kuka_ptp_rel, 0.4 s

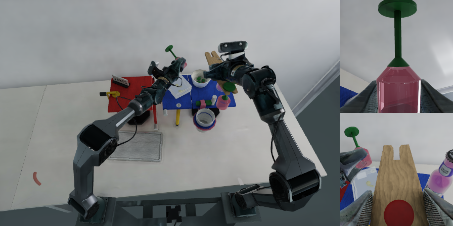R joints 17 80 -96 -5 56 9, 382 -192 421, 81 17 -56, 20 -98 -1, 58. L joints -32 120 -96 -19 -13 -52, 512 -69 317, 84 -54 -8, -13 -33 94, 45. Camera -123 11 916, 54 -3 -84, -4 -100 1

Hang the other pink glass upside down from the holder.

R: GRIP(45.6)
L: PTP_REL {A1 -1.54, A2 6.95, A3 -4.29, A4 15.40, A5 -11.16, A6 11.47}
L: GRIP(32.5)
